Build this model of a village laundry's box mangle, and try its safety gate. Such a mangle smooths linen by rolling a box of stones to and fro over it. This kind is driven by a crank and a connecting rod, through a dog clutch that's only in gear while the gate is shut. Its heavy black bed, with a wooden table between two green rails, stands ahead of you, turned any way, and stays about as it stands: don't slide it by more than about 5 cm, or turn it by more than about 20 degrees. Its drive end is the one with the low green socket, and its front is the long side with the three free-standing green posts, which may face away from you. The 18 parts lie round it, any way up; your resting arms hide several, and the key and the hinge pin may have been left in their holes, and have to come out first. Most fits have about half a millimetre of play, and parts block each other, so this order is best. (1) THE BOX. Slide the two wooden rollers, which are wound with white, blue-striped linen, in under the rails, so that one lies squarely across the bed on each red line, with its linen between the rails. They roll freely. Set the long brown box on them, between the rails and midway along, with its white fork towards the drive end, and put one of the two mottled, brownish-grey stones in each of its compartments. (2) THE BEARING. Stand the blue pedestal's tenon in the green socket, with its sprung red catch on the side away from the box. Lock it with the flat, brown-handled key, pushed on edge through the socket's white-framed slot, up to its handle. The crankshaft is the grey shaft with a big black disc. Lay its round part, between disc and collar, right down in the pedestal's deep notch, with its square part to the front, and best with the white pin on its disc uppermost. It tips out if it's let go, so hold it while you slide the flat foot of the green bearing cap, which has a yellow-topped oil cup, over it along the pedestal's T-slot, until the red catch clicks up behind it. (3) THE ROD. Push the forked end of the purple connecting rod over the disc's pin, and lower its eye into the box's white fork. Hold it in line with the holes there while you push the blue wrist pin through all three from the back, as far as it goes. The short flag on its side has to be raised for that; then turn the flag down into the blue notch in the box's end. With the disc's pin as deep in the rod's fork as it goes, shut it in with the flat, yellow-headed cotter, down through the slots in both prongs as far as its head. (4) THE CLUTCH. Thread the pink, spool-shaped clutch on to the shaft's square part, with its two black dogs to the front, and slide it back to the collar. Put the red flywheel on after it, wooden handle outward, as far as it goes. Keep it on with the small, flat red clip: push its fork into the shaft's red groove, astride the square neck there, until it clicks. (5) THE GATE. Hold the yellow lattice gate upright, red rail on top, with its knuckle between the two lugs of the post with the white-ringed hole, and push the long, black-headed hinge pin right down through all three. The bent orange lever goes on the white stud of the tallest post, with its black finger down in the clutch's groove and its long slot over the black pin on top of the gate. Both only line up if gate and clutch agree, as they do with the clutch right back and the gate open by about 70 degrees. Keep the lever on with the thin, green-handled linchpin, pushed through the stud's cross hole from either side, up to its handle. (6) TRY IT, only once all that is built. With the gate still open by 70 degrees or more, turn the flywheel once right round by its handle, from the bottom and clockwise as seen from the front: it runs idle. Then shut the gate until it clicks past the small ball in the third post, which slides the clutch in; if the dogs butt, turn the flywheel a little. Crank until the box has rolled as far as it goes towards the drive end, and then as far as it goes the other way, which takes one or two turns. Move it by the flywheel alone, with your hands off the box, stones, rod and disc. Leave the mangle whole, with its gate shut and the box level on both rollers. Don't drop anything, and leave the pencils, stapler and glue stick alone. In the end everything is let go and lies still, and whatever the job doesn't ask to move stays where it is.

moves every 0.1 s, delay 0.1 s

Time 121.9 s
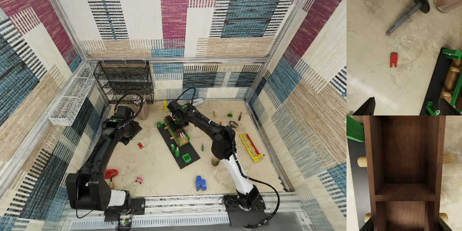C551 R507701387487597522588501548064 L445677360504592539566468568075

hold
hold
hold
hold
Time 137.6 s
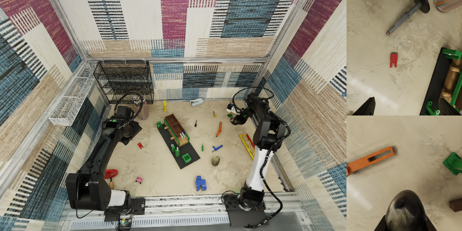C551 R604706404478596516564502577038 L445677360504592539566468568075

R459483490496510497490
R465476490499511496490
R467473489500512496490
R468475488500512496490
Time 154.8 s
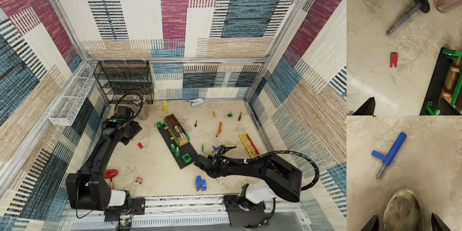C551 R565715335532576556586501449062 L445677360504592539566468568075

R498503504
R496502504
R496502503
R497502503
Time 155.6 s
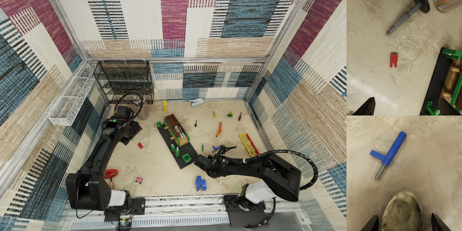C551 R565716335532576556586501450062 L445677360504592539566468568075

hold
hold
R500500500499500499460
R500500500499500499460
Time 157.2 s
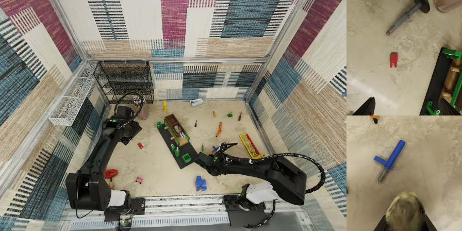C551 R565708335533577555587499450039 L445677360504592539566468568075

R498492501
R497493501
R496493502503500503490
R495493503503500503490
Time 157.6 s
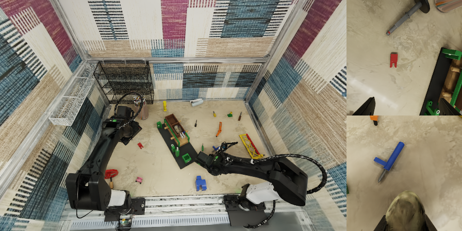C551 R566708335534577554587498450039 L445677360504592539566468568075

R496494503503501503490
R497495502502501502490
R498498501
hold
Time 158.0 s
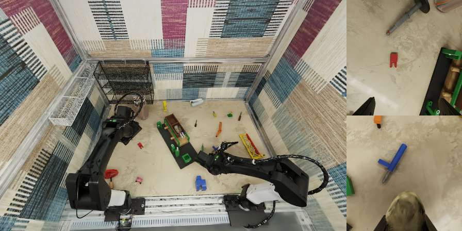C551 R565707336532577555586500449039 L445677360504592539566468568075

hold
hold
R489493507497494499490
R477487513493489499490
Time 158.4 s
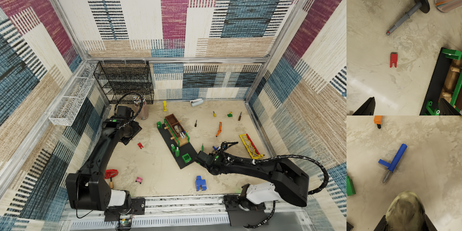C551 R564706336532577556586501450039 L445677360504592539566468568075

R467482520492485500490
R465485521491484499490
R468488520490484498490
R478496512491488498490
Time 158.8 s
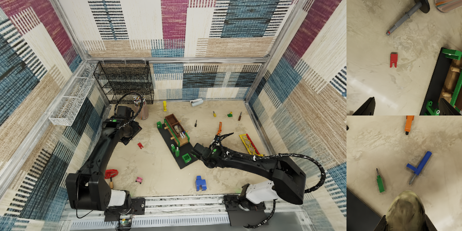C551 R553698343523580556592501461039 L445677360504592539566468568075

R477496514492488499490
R475495516493487500490
R468491522494486501490
R473493518496488501490
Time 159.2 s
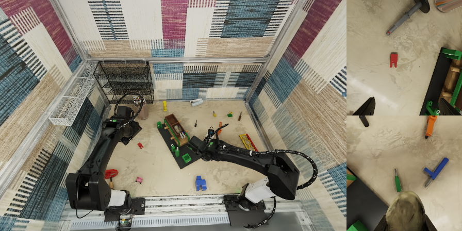C551 R545694349517582554596500471039 L445677360504592539566468568075

R472494519496487501490
R471496521496486501490
R465494528497484503490
R471496523498487503490
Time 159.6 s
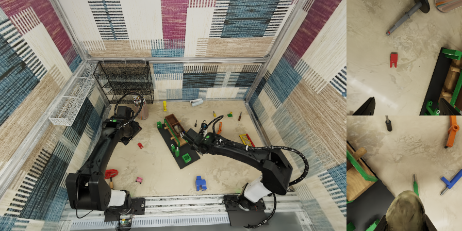C551 R538690355510583554598500481039 L445677360504592539566468568075

R469495524499486503490
R466495527500485504490
R460493533501483504490
R468496527501486505490
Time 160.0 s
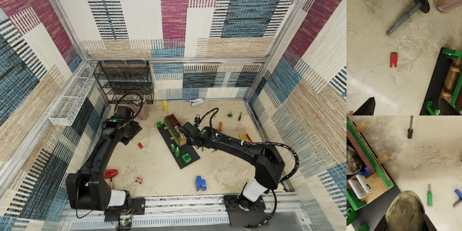C551 R530688362503584554600501493039 L445677360504592539566468568075

R467495529502485505490
R465495531503484505490
R459493538504482505490
R466494531504485505490
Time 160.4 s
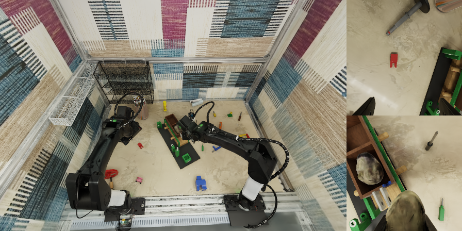C551 R522686370495583555600502505039 L445677360504592539566468568075

R466494531505484505490
R465494534506483505490
R460493541507481506490
R458493546509480506490
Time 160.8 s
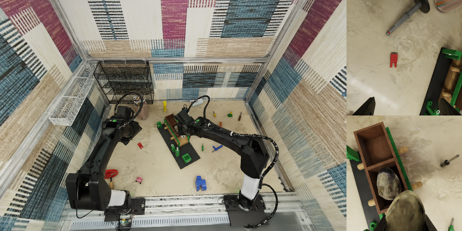C551 R515684378487582556598503518039 L445677360504592539566468568075

R458494546511479506490
R460494543512479506490
R462497541512480506490
R465497538512482506490
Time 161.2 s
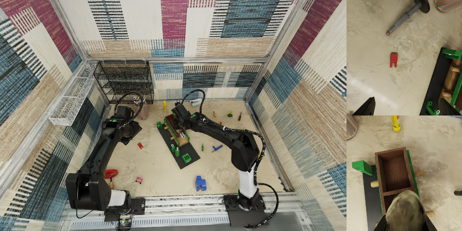C551 R507685389478578558594502534039 L445677360504592539566468568075

R468497536512484506490
R472496532511486506490
R476494526510489507490
R480496523508491507490
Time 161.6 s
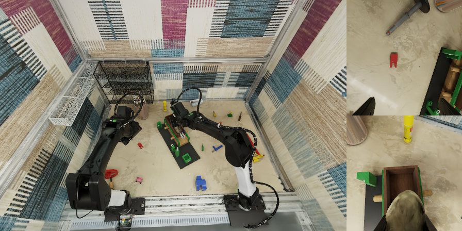C551 R503687395472575560590500543039 L445677360504592539566468568075

R483497520507493507490
R484499519506494506490
R486501519506495506490
R486501519506495506490
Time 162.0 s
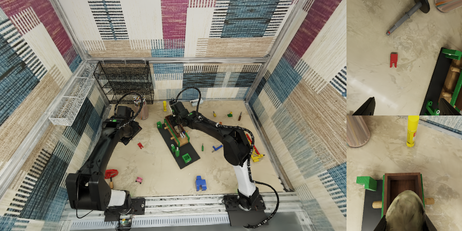C551 R501689398470574560589499546039 L445677360504592539566468568075

R486501519506495506490
R486500518506495506490
R487497516505496506490
R487494514505496507490
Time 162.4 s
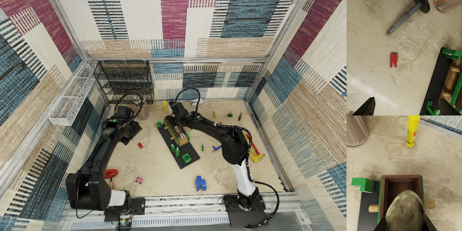C551 R501691400470574560588498547039 L445677360504592539566468568075

R487492513505496507490
R488493513505496507490
R488493513505496507490
R489493512505497506490
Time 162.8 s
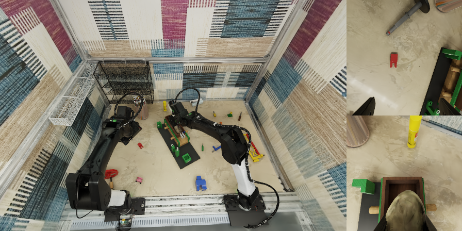C551 R500691401468573560588499548039 L445677360504592539566468568075

R491493509504498505490
R493493505503499503490
R495495503502499502490
R498497501
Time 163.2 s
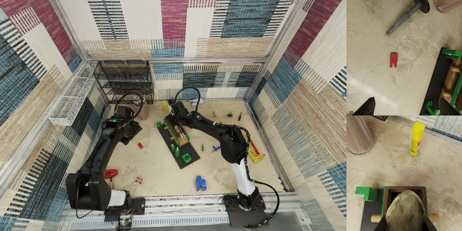C551 R498689403464570562587501550039 L445677360504592539566468568075

hold
R501502499
R501503499
R501503499
R501503499
R501502499
R501502499
R501502499
R501501499
R502502499
R501503499500501500490
R501505500
R500509498
R499511497
R500512498501500500490
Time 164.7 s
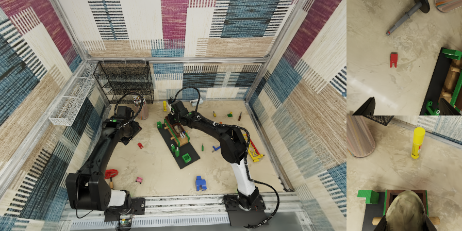C551 R497690403463569562587501550039 L445677360504592539566468568075

R500511499
R499511499
R499510500
R500512499
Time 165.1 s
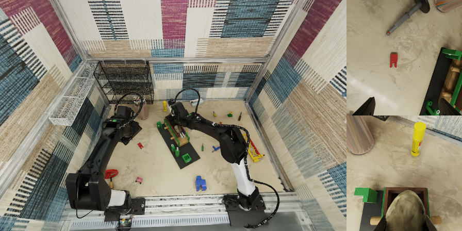C551 R498692403463569562587501550039 L445677360504592539566468568075

R500514499500501500490
R500513499
R500509499
R500506499
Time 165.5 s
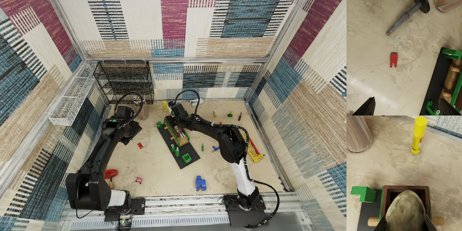C551 R498695403464570562587501550039 L445677360504592539566468568075

R500504499
R500503499
R500504499
R500504499
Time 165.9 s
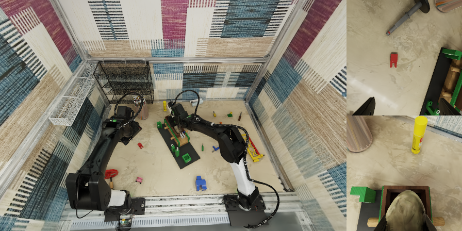C551 R498695403464569562587501550039 L445677360504592539566468568075

R500503499
hold
hold
hold
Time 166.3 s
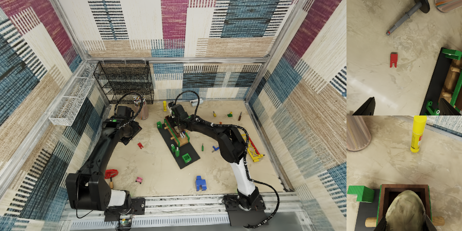C551 R498696403464569563587501549039 L445677360504592539566468568075

hold
hold
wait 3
R501500499500499500514
R501500499500499499507
